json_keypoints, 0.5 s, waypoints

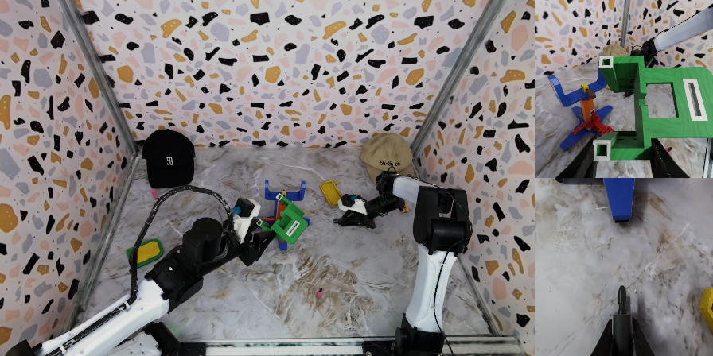R 396 -224 17, 0 71 -71, 100 0 0, 13. L 230 56 248, 59 -76 -26, -75 -64 16, 46. Camera -139 70 867, 65 -3 -76, -2 -100 3
{"right": {"points": [396.4, -308.7, 102.1, 379.3, -224.1, 17.1, 412.7, -224.0, 17.1]}, "left": {"points": [159.1, 147.1, 279.4, 205.5, 34.5, 253.8, 255.0, 76.6, 243.1]}}

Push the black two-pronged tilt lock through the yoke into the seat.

{"right": {"points": [396.4, -308.7, 102.1, 385.5, -224.0, 17.1, 406.3, -224.0, 17.1]}, "left": {"points": [180.6, 140.9, 294.4, 234.9, 34.7, 264.8, 276.0, 65.3, 277.4]}}
